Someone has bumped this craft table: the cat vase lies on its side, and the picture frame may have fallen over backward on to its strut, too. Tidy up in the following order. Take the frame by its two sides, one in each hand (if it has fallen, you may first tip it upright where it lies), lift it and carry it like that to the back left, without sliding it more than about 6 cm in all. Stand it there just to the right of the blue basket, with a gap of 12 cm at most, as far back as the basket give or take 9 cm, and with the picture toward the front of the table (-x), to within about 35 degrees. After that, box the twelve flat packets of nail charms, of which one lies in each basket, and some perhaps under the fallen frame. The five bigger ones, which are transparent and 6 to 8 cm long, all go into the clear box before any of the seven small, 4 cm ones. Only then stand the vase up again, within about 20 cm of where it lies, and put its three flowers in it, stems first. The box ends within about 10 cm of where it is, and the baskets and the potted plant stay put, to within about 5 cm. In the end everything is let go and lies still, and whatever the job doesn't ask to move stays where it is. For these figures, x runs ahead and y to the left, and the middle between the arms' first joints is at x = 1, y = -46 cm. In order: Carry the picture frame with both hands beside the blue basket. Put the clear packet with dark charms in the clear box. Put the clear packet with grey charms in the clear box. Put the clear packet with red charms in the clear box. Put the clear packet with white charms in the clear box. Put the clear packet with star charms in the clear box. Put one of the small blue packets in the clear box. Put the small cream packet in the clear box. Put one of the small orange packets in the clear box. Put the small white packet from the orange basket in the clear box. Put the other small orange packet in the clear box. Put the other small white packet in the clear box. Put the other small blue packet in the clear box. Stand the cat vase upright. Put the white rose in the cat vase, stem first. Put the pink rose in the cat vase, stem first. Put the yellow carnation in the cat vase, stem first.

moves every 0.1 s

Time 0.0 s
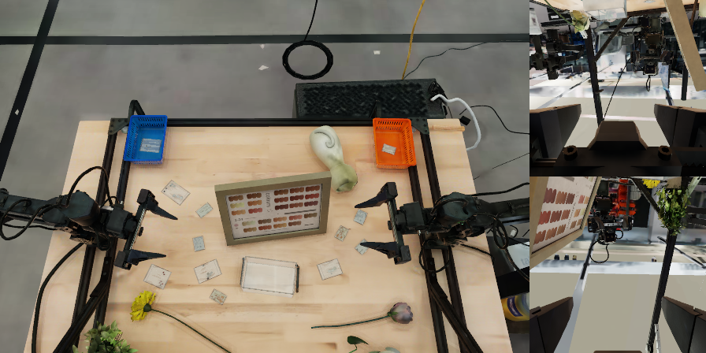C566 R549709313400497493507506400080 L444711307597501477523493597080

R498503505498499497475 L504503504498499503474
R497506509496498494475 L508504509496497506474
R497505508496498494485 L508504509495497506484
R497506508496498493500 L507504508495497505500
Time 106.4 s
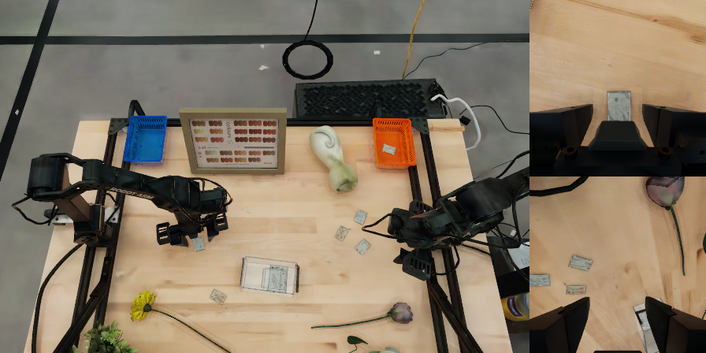C566 R574724301469594485469475408049 L451758315504597475403498477053

L499505500
L499506500
L499505500
L499505500
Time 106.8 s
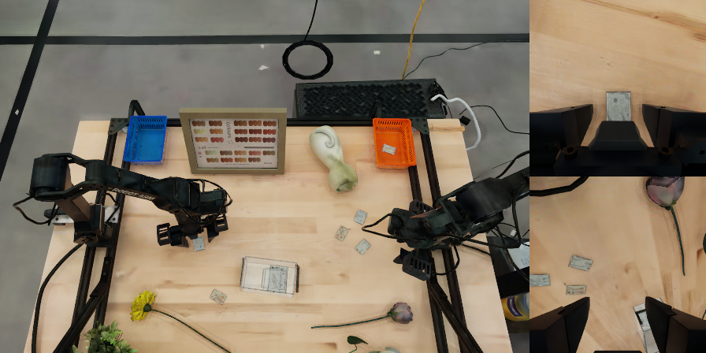C566 R574724301469594485469475408049 L450760315504597475403498477053

L499505500
L500504500
L499502500
hold
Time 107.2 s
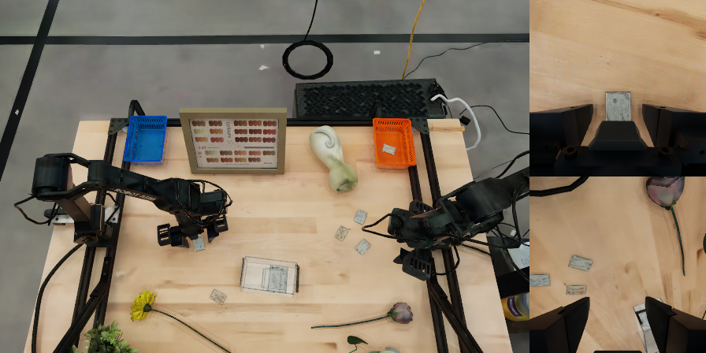C566 R574724301469594485469475408049 L450762315504597475403498477053

hold
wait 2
L500501500500499500460
L499502500500499500460
L500502500500499500460
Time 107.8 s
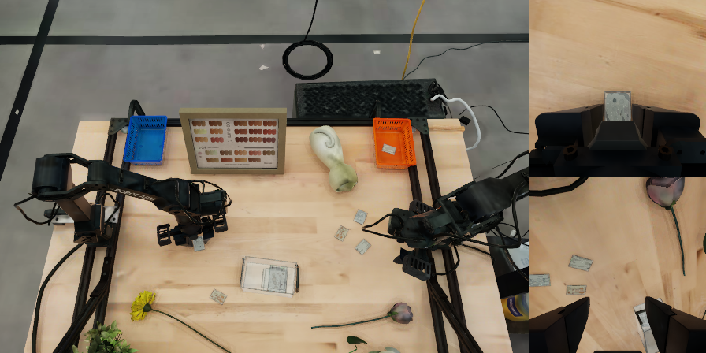C566 R574724301469594485469475408049 L450762315505597475403499477029

L500501500500500500471
L500500500500500501471
L499500500500500501471
L501500500
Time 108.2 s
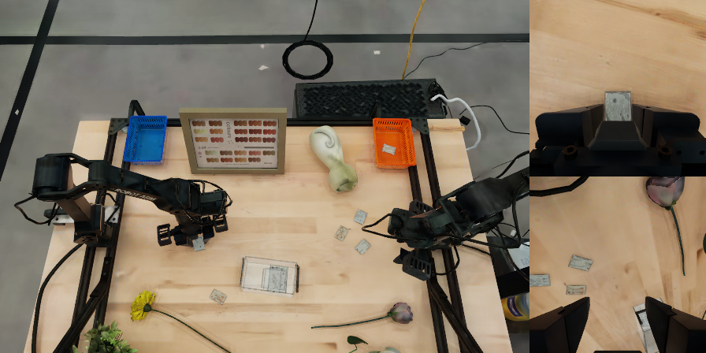C566 R574724301469594485469475408049 L450762315504597475403498477029

hold
hold
L505487497501502500490
L509475495502503500490
L518468490504505500490
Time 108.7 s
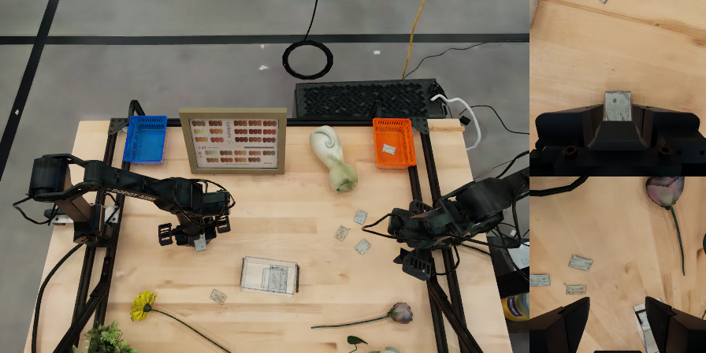C566 R574724301469594485469475408049 L453756314503597476402498480029

L524468487505507500490
L528469485505508500490
L526471486505507500490
L525476486505507500490
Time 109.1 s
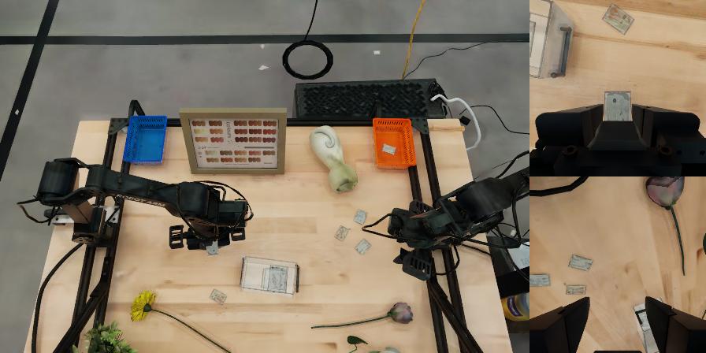C566 R574724301469594485469475408049 L464744308501598483401499490029

L525480486505507501490
L520487489504505501490
L515492492503503500490
L512496494502503500490
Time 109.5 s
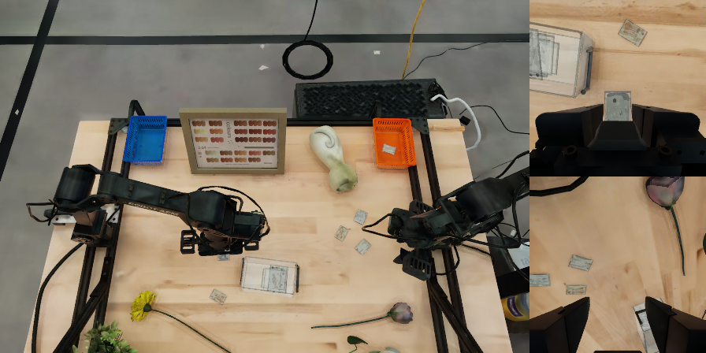C566 R574724301469594485469475408049 L471740304500599488400499496029

L512495494502503500490
L510496494502503500490
L510496494502502500490
L512497493502502500490
